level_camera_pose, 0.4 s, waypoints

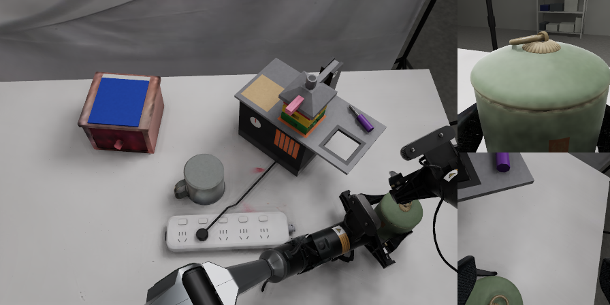R 347 659 365, 3 72 69, 88 -35 32, 98. L 336 804 321, 91 14 40, 40 0 -92, 81. Camera 847, 0 86 51, 100 0 0
R587665341503572569588465532098 L584701330591514540540500408081

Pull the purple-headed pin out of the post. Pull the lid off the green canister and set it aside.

R591677325461582542572499569100 L584701330591514540540500408040
